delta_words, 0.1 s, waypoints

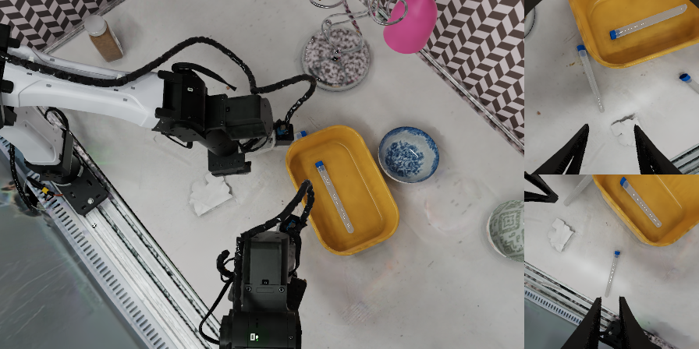R 13 742 23, 6 95 30, 94 4 -33, 25. L -36 799 240, 29 96 -1, 6 -3 -100, 60. Camera 900, 0 97 25, 100 0 0

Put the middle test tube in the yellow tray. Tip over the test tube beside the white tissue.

R left 7 down 15 near 19 tipnear 2 cw 7 tipright 2 open 1 L right 10 up 2 away 16 tipaway 1 ccw 8 open 1
